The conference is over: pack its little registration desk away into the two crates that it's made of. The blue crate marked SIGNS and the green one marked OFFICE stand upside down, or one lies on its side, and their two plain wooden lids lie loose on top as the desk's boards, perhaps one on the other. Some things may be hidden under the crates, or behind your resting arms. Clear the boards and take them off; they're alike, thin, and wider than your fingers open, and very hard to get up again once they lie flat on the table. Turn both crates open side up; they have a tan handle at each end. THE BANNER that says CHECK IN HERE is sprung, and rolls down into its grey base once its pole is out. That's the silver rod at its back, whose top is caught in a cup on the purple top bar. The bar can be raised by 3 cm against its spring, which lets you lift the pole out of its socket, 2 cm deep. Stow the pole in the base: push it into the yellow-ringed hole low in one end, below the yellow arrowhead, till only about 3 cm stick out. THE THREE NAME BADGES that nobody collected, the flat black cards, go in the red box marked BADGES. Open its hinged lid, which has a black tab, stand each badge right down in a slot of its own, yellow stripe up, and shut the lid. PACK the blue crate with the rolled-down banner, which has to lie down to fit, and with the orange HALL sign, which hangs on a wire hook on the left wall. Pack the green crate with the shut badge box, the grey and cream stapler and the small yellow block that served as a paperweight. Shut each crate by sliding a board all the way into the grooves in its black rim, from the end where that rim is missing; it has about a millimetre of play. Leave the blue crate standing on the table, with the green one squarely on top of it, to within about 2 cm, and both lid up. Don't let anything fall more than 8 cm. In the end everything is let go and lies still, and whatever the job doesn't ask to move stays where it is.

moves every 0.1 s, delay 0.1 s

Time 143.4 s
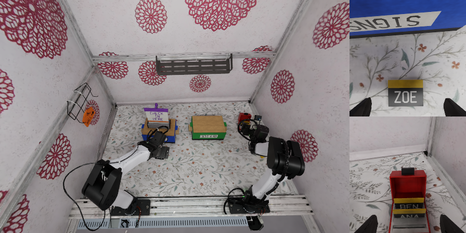C551 R617703398517532593598504481072 L469715354506591540599500484086

R500494500 L499494502
R500494500 L499494502
R500493501 L499494502
R500493501 L499494502
R500493501 L499495502
R500493501 L499496501
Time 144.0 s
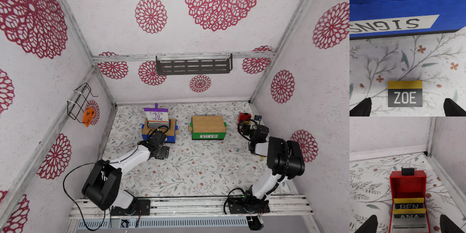C551 R617703397517532593598504481072 L469714355507591541599500484086

R500493501 L498498499
R501494501 L497499498
R501495500 L497500498
R501497500 L497500498
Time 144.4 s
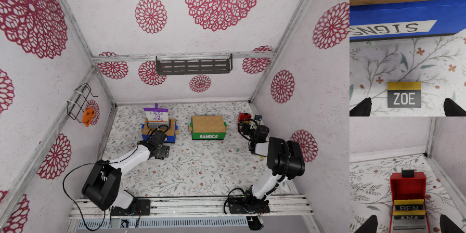C551 R617702398517530594598504481072 L470714355507591542599499484086

L497500498
L497500498
L497500498
L497500499
L498500499
